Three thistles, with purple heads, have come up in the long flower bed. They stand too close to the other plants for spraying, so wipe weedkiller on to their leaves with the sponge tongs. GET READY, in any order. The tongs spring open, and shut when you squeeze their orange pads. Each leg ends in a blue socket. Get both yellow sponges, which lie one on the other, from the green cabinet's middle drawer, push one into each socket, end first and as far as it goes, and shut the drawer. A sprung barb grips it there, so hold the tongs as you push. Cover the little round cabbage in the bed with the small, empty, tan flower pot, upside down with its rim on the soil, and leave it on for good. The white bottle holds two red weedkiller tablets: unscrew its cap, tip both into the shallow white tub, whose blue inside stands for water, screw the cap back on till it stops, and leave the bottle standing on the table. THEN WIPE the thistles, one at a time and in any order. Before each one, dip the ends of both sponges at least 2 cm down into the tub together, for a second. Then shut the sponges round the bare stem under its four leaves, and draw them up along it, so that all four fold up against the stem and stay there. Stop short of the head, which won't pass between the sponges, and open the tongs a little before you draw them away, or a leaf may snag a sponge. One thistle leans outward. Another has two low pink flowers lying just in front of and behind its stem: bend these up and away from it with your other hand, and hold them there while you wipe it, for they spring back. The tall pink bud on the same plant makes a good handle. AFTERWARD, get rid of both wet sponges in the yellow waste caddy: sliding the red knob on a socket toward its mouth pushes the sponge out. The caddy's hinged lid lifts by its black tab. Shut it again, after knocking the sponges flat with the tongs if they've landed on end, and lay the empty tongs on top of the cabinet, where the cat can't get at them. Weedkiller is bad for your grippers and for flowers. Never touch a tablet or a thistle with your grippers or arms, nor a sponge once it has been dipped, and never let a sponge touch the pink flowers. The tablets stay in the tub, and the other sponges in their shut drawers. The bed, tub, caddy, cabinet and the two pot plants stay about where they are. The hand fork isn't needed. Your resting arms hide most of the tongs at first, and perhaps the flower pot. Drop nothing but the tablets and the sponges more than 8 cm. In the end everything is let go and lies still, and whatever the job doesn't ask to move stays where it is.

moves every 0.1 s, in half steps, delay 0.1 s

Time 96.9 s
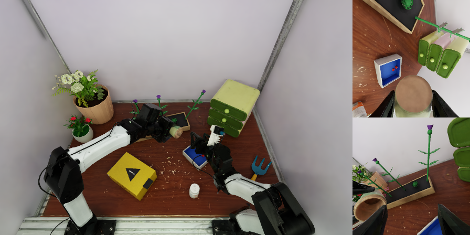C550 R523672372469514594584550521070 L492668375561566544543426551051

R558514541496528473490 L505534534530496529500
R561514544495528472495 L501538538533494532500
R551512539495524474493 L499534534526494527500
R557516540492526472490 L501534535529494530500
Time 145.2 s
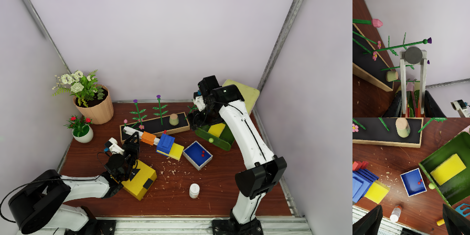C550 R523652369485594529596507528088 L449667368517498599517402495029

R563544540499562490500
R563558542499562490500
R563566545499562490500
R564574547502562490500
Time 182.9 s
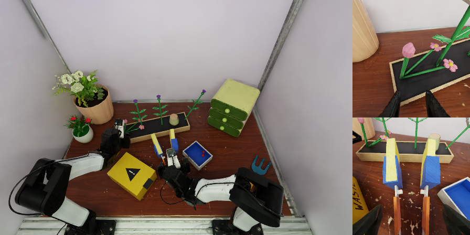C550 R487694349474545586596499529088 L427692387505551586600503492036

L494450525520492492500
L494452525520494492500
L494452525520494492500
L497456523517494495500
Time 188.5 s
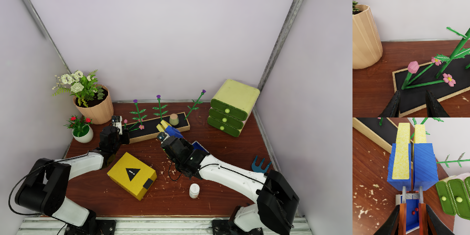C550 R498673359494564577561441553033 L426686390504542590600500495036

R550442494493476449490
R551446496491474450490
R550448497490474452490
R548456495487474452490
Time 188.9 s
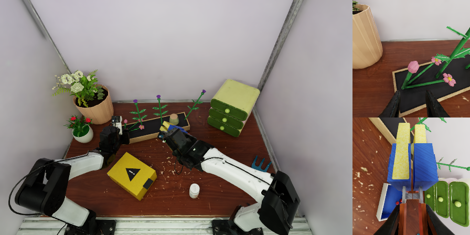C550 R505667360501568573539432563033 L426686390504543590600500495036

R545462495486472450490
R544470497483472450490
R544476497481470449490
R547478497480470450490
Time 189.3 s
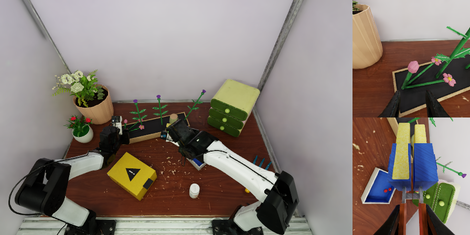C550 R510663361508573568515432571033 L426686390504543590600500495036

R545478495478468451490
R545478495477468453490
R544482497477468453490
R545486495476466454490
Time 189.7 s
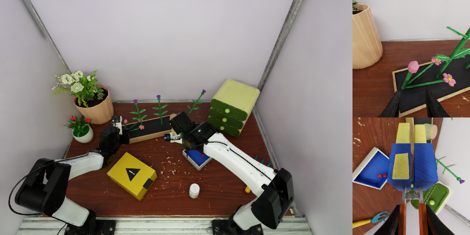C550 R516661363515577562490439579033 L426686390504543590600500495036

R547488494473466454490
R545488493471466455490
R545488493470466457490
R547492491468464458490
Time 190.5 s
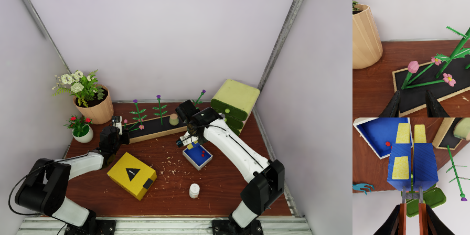C550 R527662365528584547450471582033 L426686390504543590600500495036

R523498484482478476490
R513500482488484478490
R507502482493490479490
R506504483496494479490
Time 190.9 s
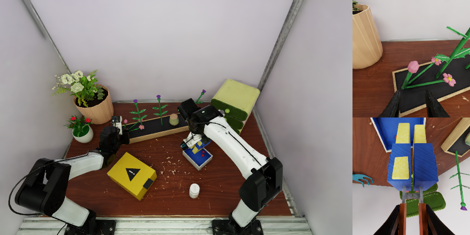C550 R529663365531585543440483578033 L426686390504543590600500495036

R505504482499496479490
R510502482499498482490
R516500482499500484490
R519496485499502487490
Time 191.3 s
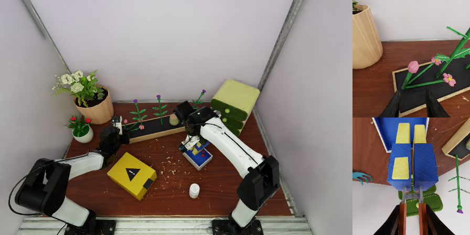C550 R527664365533584543438485577033 L426686390504543590600500495036

R517496486499502487490
R516496485497502489490
R516496485499502490490
R514496486500502492490
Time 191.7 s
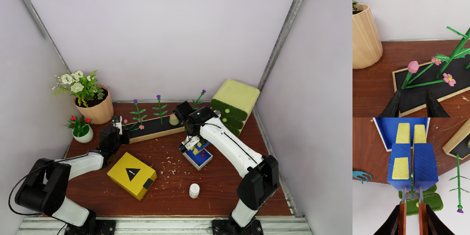C550 R528664365535583543438486577033 L426686390504543590600500495036

R512496489500500494490
R509494492
R506492494
R503492497
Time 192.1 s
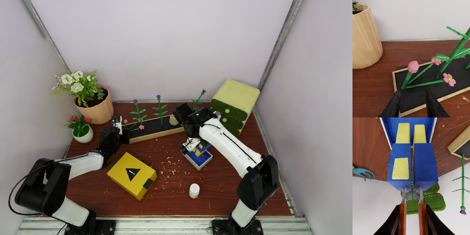C550 R529665364538582542437489577033 L426686390504543590600500495036

R500492497
R500492497
R500494500
hold
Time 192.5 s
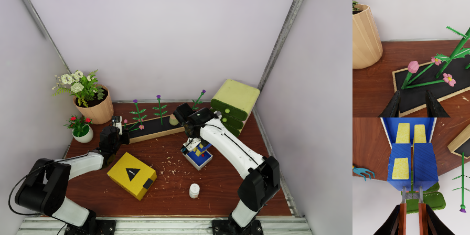C550 R530663363537582543437488577033 L426686390504543590600500495036

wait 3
R492508497500500497490 L495508515
R483512494500500494490 L489514529
R479518492502500490490 L492524555
R479524492502502487490 L500530572
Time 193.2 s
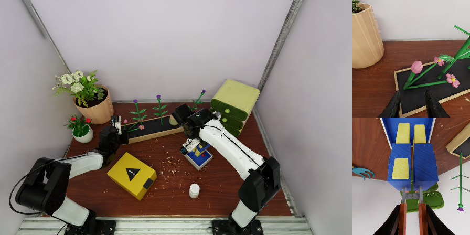C550 R528663363537581545436488576033 L424687391503543590600500497036

R489526497500504489490 L508516564
R490534501499506484490 L510504548
R490538501502506482490 L509498538506502500500
R490546501500504483490 L506496533
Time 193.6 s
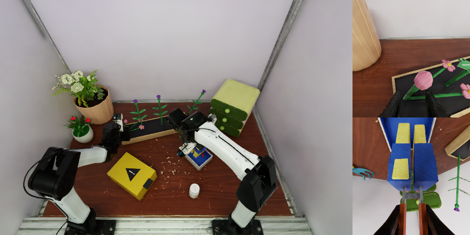C550 R525665361541579546436489576033 L424692398503545589600499497036

R493550501500502486490 L504500524
R497544506500504492490 L502502517
R498530510503504494490 L504502516
R496528510 L504502516
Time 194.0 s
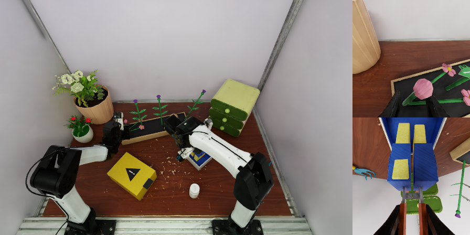C550 R524671360545577545435493576033 L424691400503544590600499497036

R496530507 L504502516
R496532507 L504500513
R496532507 L503498509
R496530507 L501498504
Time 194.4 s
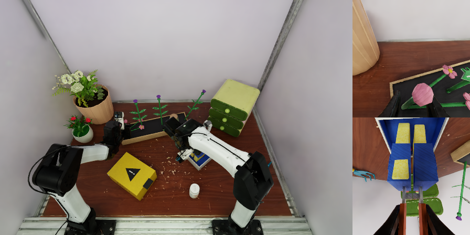C550 R524674361545576546436492576032 L424692402503543590600500496036

R497530506
R497524506
R497518506
R497514506
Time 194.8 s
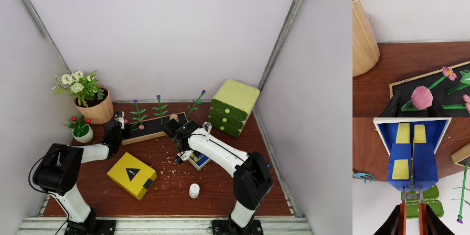C550 R524676361545576546436492576032 L425692402504543590600500496036

R497514506499502493490
R498514504497502494490
R498512504
R500504503
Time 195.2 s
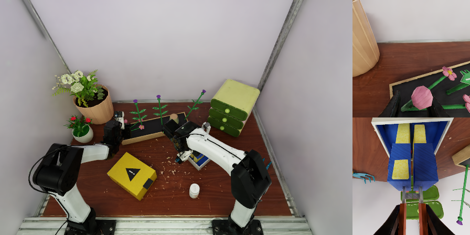C550 R524677361547576546436493577032 L425692402504543590600500496036

hold
hold
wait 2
R500476500 L489498497
R500454500 L478496494
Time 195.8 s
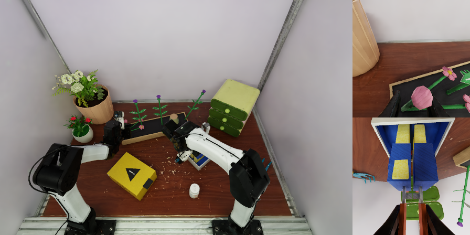C550 R524677361547576545436494577032 L424692402504543590600500496036

R511434503498500510490 L468496489502500496487
R524428502495500518490 L466494485503500492487
R537432498491502528490 L464492482508498479486
R543428495491502539490 L458490482511496468492
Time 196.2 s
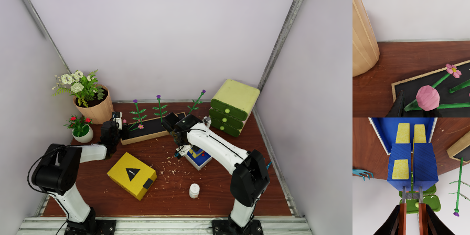C550 R525668364544578545439490578032 L422693402508542590600496493020

R507438490500508544490 L457490483514494456495
R469454485509514544490 L457494483514494451500
R441474482515520544490 L461496485514494448500
R431486483516528546490 L466500488515494447500
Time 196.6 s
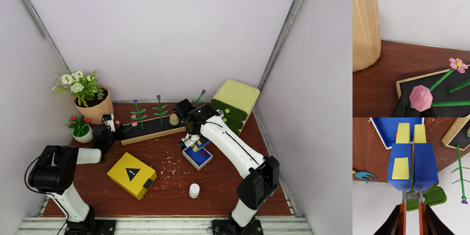C550 R526660364533583545448477582032 L415693400515535592597475494016

R432490487519534546490 L475500491515496452500
R434488491520538547490 L478500491512496458500
R434494494519538549490 L478502491509496463500
R432498496517538550490 L478502491509494466500
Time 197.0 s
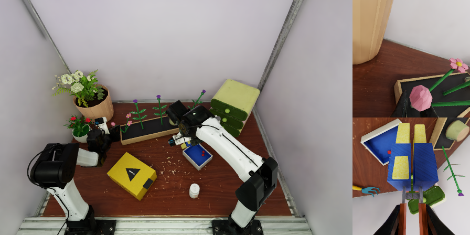C550 R519658362527584548464463585032 L413693399521527594590458492016

R429500498519540551490 L480502491506494475500
R426500501519540554490 L485500493505494485500
R424502501517540556490 L485498493502494490500
R424502504517540556490 L486500494500494494500
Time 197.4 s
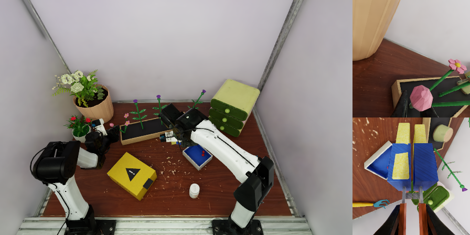C550 R509659360520584551490450586032 L412693399524521595585448490016

R422506502516538557490 L485502493500492497500
R421508504516538557490 L485504493500492497500
R419512502514538558490 L486504494499494499500
R421520501511538558490 L489504497499494499500
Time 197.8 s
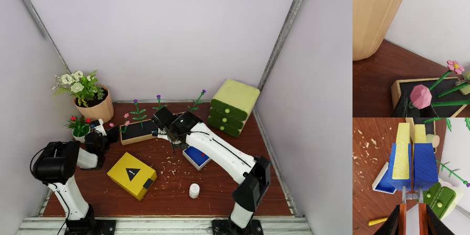C550 R500659360512583555517444581033 L411693398524520595584447491016

R421528501507538557490 L493504498
R421530501506536558490 L496502498
R419530502504536560490 L496502498
R418532501504536560490
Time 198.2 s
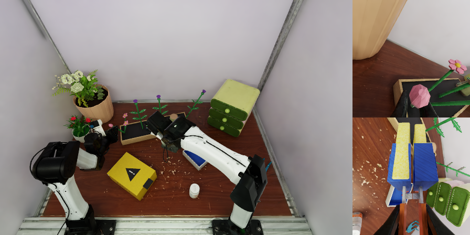C550 R492663359505582557543447573033 L410693398522521595584447492016

R415532501503536561490
R414534502503536561490
R415536501501536562490
R414536502501536562490
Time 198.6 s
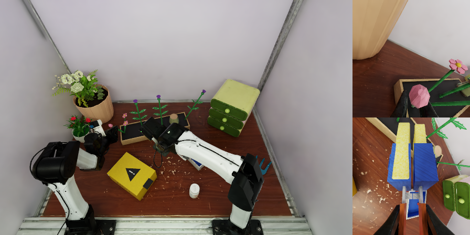C550 R483669359498582558566458562033 L410694398522521595584447493016

R414538502499534562490
R412538501497534564490
R415540501496532562490
R419536500496530559490
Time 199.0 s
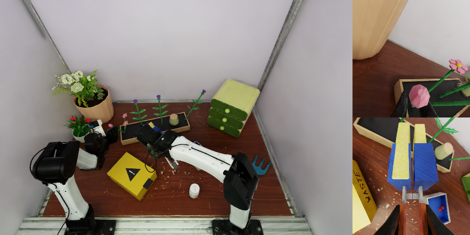C550 R475676358491581558583474549033 L410694398522521595584447493016

R429526501497524552490
R438520501499518545490
R448516503499512540490
R453516503499508534490
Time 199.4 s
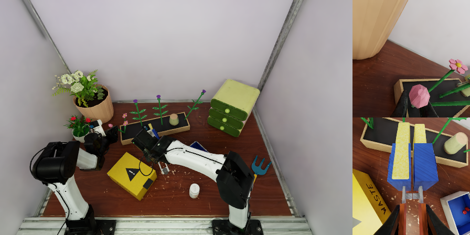C550 R469681358486580559591487540033 L410694398522521595584447493016

R458514502499506528490
R462514501499502523514
R466514499500500520510
R472514499501498518509
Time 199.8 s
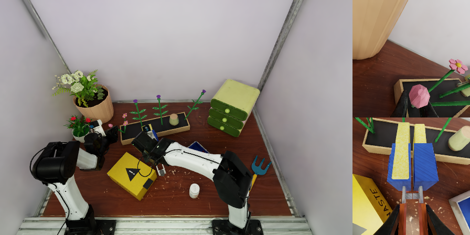C550 R467683358483579559593493535038 L410694398522521595584447493016

R473516501501496516500
R473510501501496516500
R472502499501496516500
R473498501501496516500
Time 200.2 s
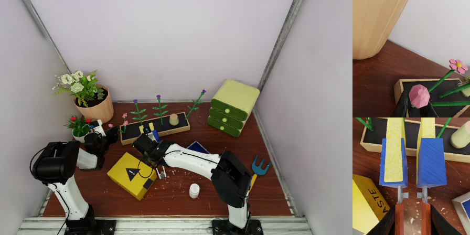C550 R467686358483579559594494535044 L410694398522521595584447493016

R475498499503496514500
R475498499501494513500
R476498498501494513500
R477496499501496513500
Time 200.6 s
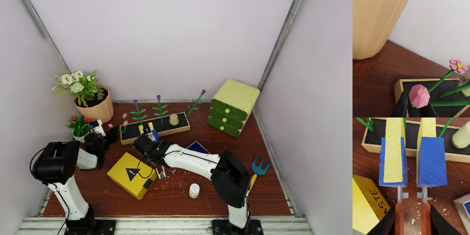C550 R466687358481579559593496535044 L410694398521521595584447493016

R482494501501496510500
R487492501501498507500
R493492501
R499494501
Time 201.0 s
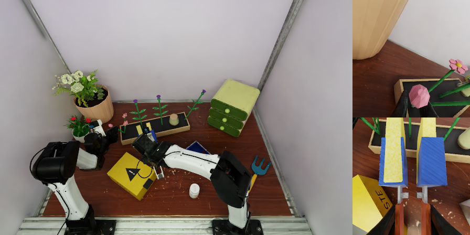C550 R464686358477578559593500537044 L410694398521521595584447493016

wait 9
R504504510497496497500
R508512520494490497500
R511518529492486494500
R511524534490484493500
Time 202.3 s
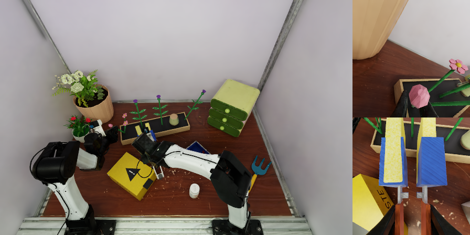C550 R464687359475579556592500539044 L410694398521521595584447493016

R498524544492484494500
R485524548492484494500
R470518556494488497500
R466512560497492497500
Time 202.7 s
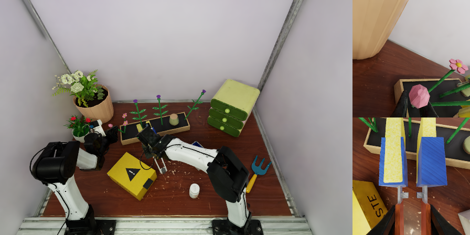C550 R464689366474581553590500544044 L410694398521521595584447493016

R468510559497494497500
R472510555497494497500
R482512539496494496500
R489514529496496496500
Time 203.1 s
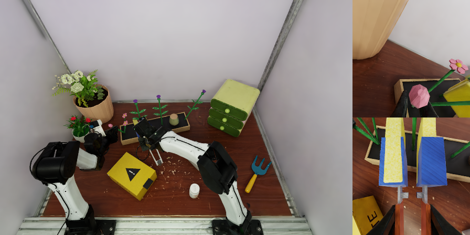C550 R458689375473581553589500545044 L410694398521521595584447493016

R495516515496496496500
R500514508
R501514504497498497460
R501512507497498497460
